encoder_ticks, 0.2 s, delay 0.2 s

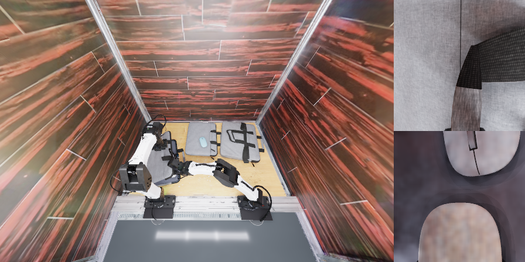R joints 71 138 103 -16 4 59, 206 255 31, 26 56 -79, 25 -83 -51, 57. L joints 0 89 81 -72 -3 -12, 306 317 182, 16 5 -99, 21 -98 -1, 17. Camera -118 52 907, 63 1 -78, 1 -100 -1
2861,3614,3215,1860,2094,2723,57,2051,3058,2964,1231,2018,1916,17

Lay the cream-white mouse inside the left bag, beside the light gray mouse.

2864,3621,3224,1871,2101,2721,45,2051,3058,2964,1231,2019,1913,0
